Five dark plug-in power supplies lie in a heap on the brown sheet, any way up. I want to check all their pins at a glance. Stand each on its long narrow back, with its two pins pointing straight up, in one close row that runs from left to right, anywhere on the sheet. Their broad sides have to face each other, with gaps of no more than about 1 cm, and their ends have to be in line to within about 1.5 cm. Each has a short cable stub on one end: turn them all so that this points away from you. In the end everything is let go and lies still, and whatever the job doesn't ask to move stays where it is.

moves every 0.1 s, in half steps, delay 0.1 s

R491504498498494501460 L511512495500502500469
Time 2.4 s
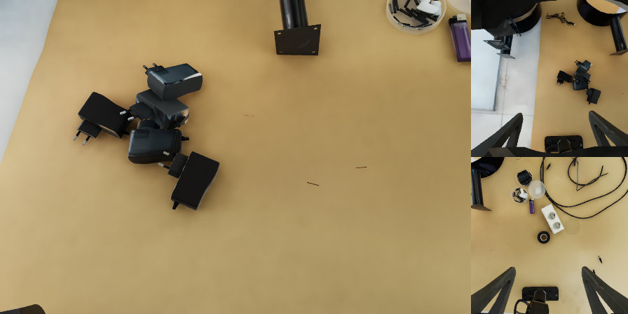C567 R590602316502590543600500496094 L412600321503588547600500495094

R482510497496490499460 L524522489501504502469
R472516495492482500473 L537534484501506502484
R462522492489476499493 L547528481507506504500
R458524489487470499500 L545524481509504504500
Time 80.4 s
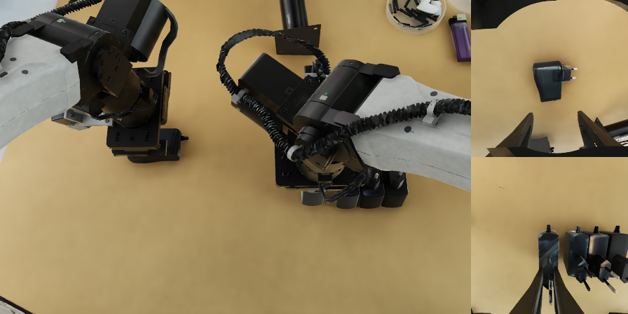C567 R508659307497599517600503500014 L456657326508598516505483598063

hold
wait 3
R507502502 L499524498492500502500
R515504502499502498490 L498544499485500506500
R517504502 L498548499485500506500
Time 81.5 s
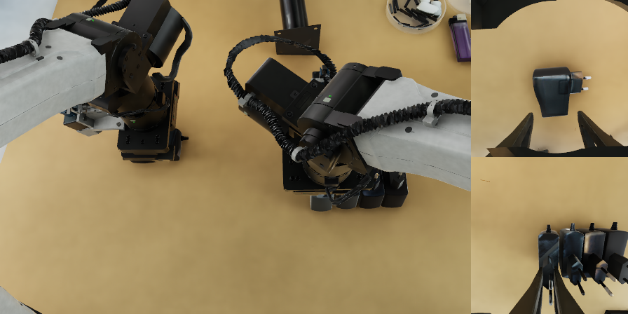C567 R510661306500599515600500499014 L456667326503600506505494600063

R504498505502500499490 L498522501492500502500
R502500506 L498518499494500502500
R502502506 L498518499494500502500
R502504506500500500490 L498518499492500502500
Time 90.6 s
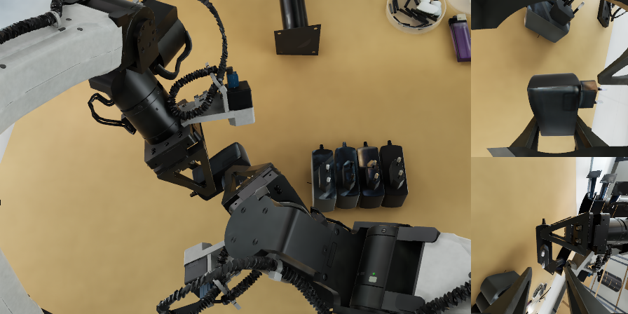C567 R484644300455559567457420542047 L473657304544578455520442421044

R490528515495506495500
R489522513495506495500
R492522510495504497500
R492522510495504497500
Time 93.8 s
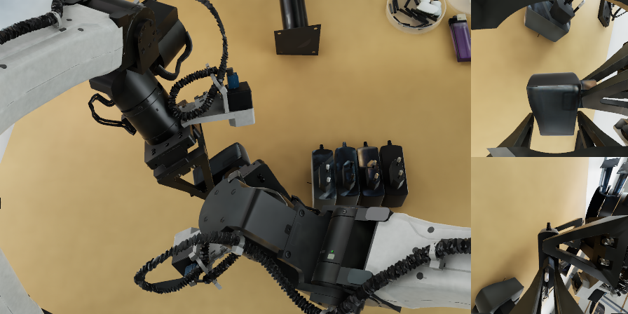C567 R481650305461563567456423547014 L472658304543578455520442421062

hold
L494488508506496498500
L486474516509492495500
R501502496 L478458527517488493500
R502506493 L472442535524484489500
R509506495487508504490 L471440531525488491500
R513504496472516506490 L475448521520492497500
R521500500460526507490 L473464514515496500500
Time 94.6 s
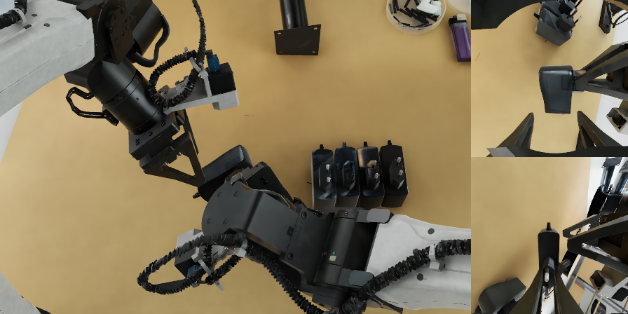C567 R482652304462565566457424549014 L469653308548580463524448418062

R525492508454530506490 L468468511513498503500
R527490509452534505490 L460464511516498504500
R534498503451534501490 L457462508518498503500
R527506493448556521490 L458462505518500503500
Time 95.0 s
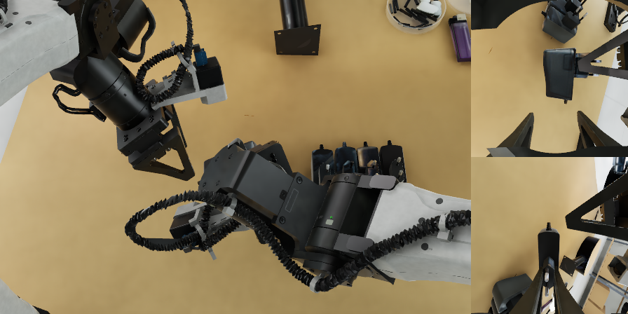C567 R486649308468575558472434570014 L465651310547582468527452417062

R520516484445578540490 L457466502516500504500
R514520482445596555490 L456472498514500506500
R509516487447608562490 L453476496514500506500
R504508493448614568490 L453478494512500507500
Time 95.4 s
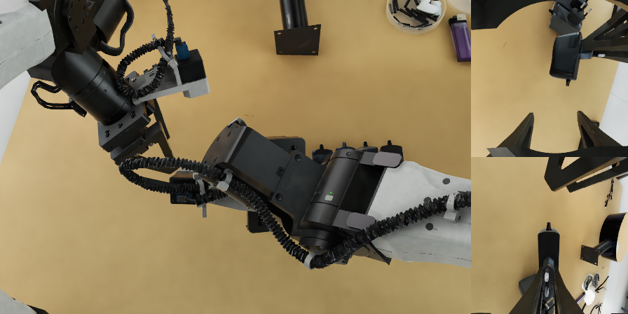C567 R488650307471581552518452586014 L459649312545586474529458414062

R503504495449618572490 L452480492512500507500
R501502496450620574490 L452480490512500507500
R501502498450622574490 L451482489512500507500
R511502501452602551490 L454480490512500507500
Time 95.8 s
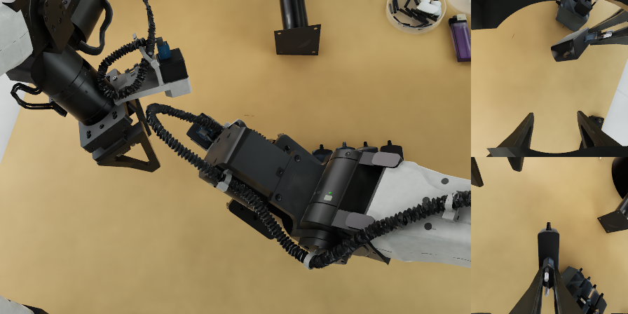C567 R488651306471581550574486566014 L453648312542588478532463413062

R520502505452580528490 L454482490512500507500
R529506509453562509490 L454484490512502507500
R536512504452552499490 L454484490512502507500
R543526492452546492490 L454484490512502507500
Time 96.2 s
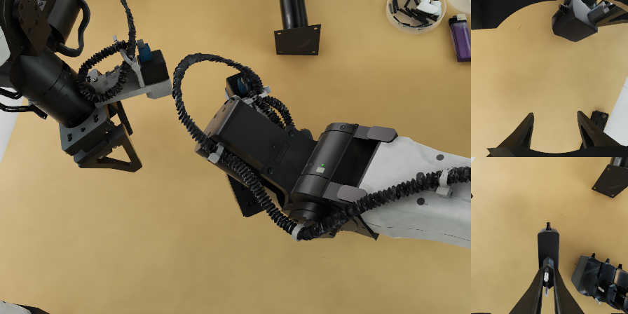C567 R490650309475587543593509535014 L447648313539590483534468411062

R546532485451544487490 L453484488512500507500
R540532479452544484490 L453484488512500507500
R535526478452544482490 L453486488512500507500
R537526475462532483490 L464486489512502507500
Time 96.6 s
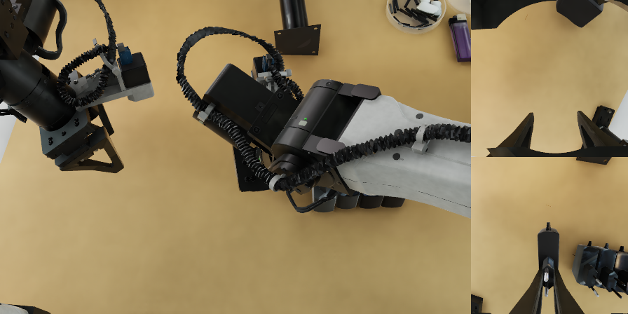C567 R493653310485594530599512512014 L441647313537592487536473411062

R541528474470520483490 L475488490510502506500
R541526474479512483490 L483488492507504504500
R537528477483506482490 L486488494507502502500
R535530478485504481490 L486488494507502502500
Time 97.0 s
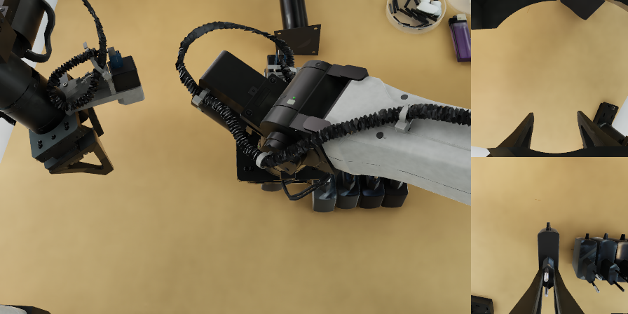C567 R495654310488596524599512503014 L439647312535593488536475410062

R536532480485504481490 L486486494506500500500
R538534479485504481490 L485486492506500500500
R538532479485504481490 L487486491506500500500
R535528478485502481490 L489486491506500500500
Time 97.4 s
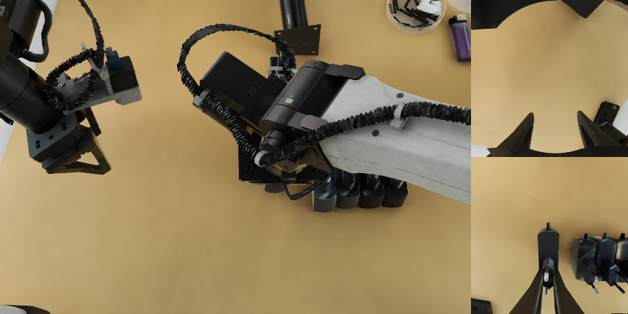C567 R495656310490597523599510501014 L438648313534593488536476410062

R533524478485502483490 L492486492506500500500
R531522477487500483490 L492486492506500500500
R531520477488500485490 L492486492506500500500
R529520477488500485490 L492488494
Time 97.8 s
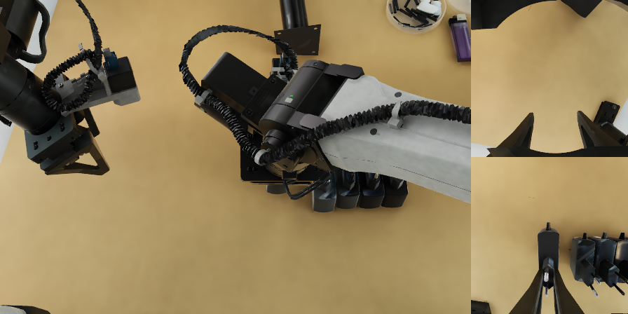C567 R496657310491597522600509501014 L438647312534593490536477410062

R528518480488500487490 L495494495
R522516483490500488490 L496500495
R518508489493500491490 L499502496
R511504493
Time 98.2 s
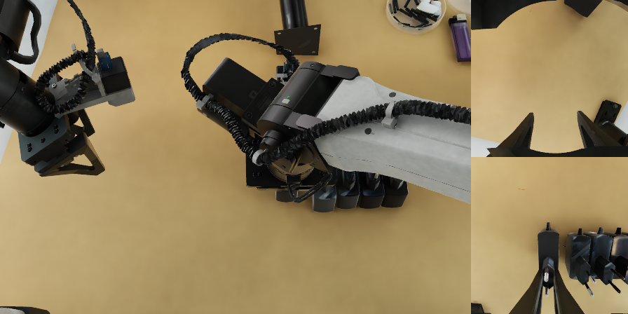C567 R499659307496598518600504500014 L437646312534594491536479409062

R505500496
hold
hold
hold
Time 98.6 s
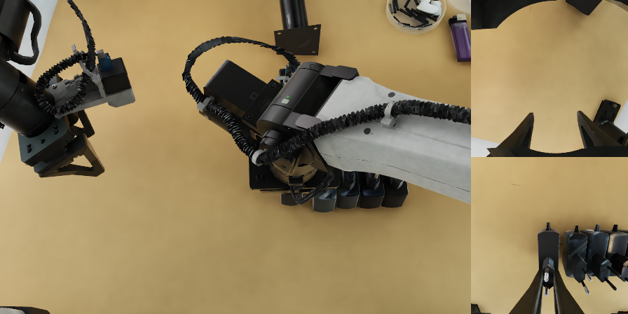C567 R500659307498599517600502500014 L437646311534594491536478409062

hold
R506502498
R512504497499502498490
R513504496
R509498502
R509498502501502502490
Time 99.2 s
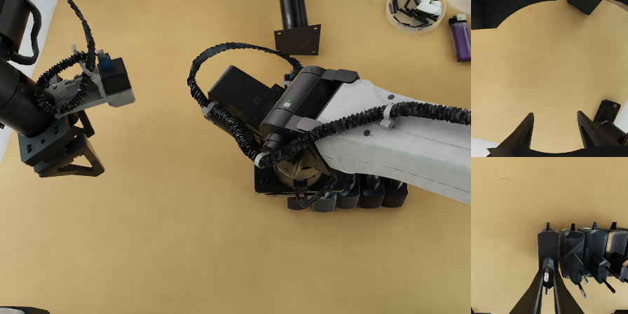C567 R503662305501599515600499500014 L437646311534594491536478409062

R501498504501502502490
R495498505
R495498505
R495498505
R495498505
R495498505
R495498505
R495498505
R495498505
R497498505
hold
R499498502502500499516
R499498502502500499516
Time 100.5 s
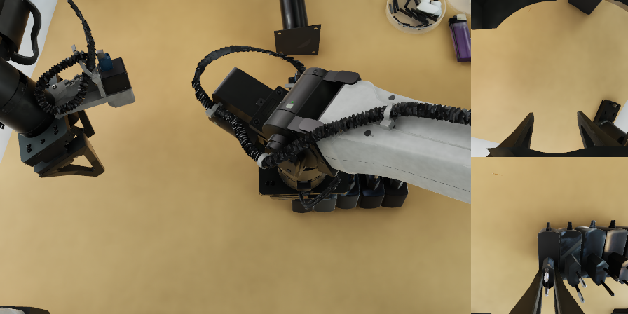C567 R503662305501599514600499499015 L437646311534594491536478409062

R499498502500500500513
hold
hold
hold
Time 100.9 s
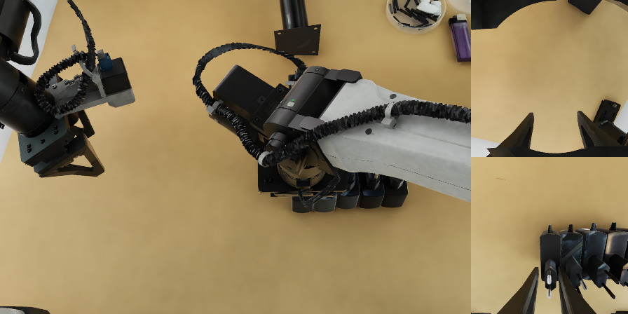C567 R503662306500599515600500499029 L437646311534594491536478409062

R499478498503500503500
R499458498507500509500
R498432499512500515500
R498404499517500522500
R499388498519500524533
R503388495518498520533
R505410495512498513518
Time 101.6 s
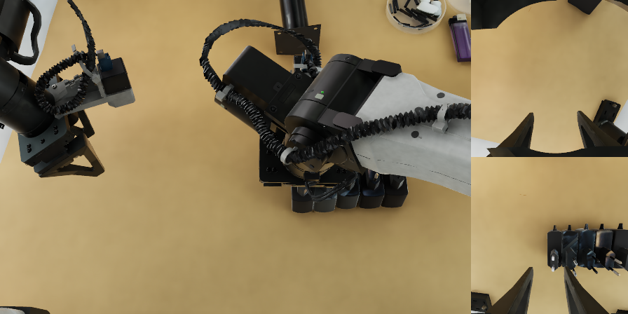C567 R502649307488597523599512499061 L437646311534594491536478409062

R503424495509498510500
R501442498508498506500
R501454498505498505500
R501462498505498505500
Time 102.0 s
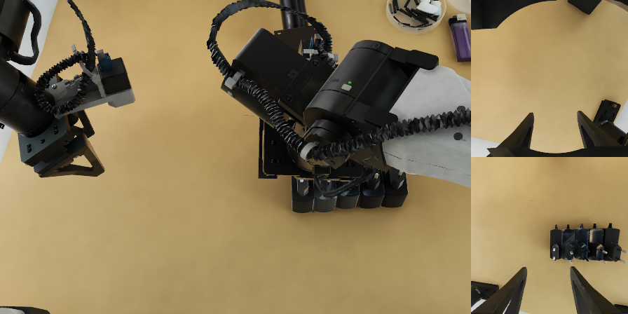C567 R502643307486596525599514499062 L437646311534594491536478409062

R499466498505498505500
R499466498505498505500
R498466499505498505500
R498470501505498505500
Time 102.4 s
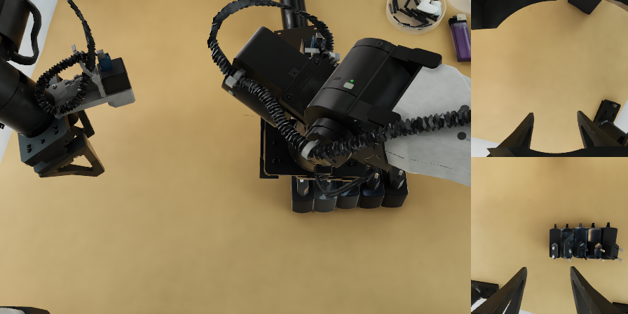C567 R503642306486596525599514499062 L437646311534594491536478409062

R498478501505500503500
R500492500
hold
R501504502
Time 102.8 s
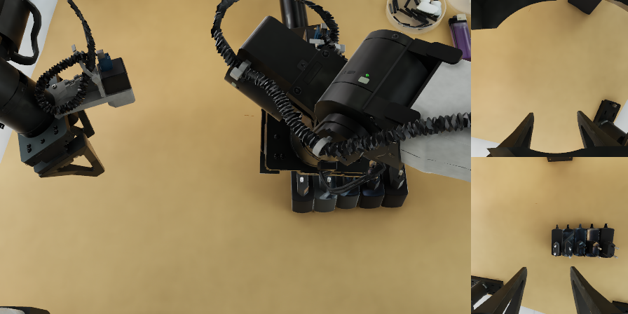C567 R503639307484595526599516499062 L437646311534594491536478409062

hold
hold
hold
hold
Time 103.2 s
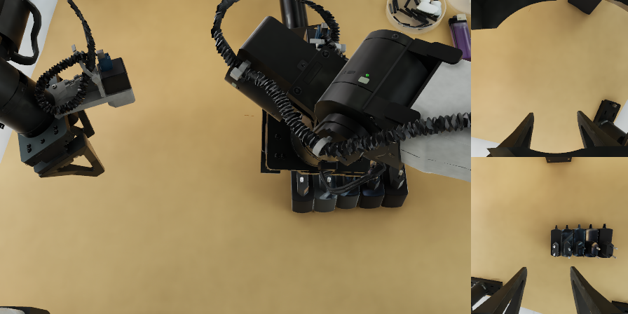C567 R503639307485595527599516499062 L437646311534594491536478409062

hold
hold
hold
hold
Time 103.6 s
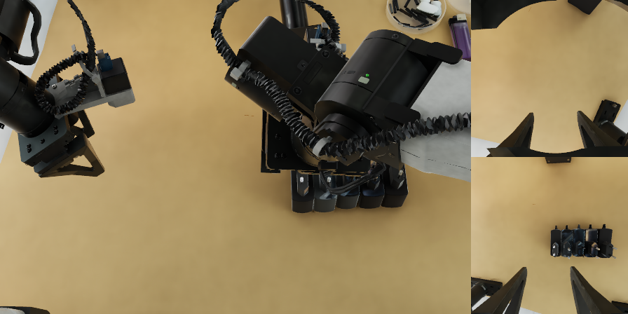C567 R503639307485595527599516499062 L437646311534594491536478409062

hold
hold
hold
hold
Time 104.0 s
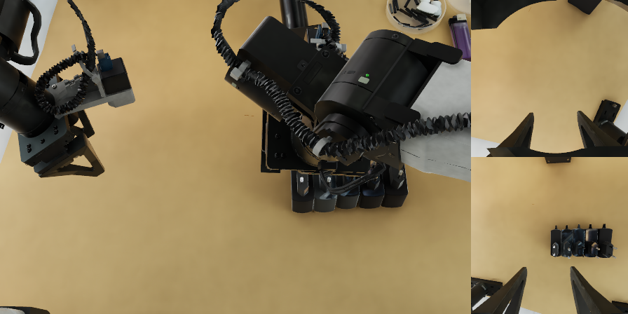C567 R503639307485595527599516499062 L437646311534594491536478409062

hold
hold
hold
hold
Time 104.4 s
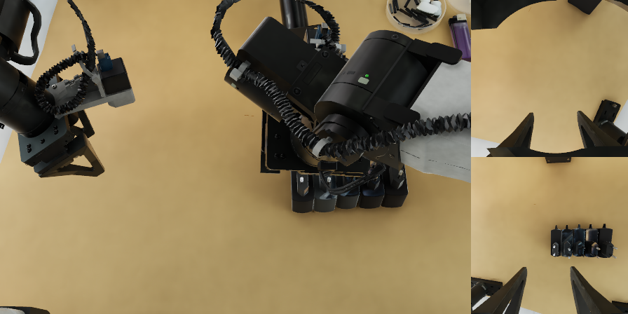C567 R503639307485595527599516499062 L437646311534594491536478409062

done
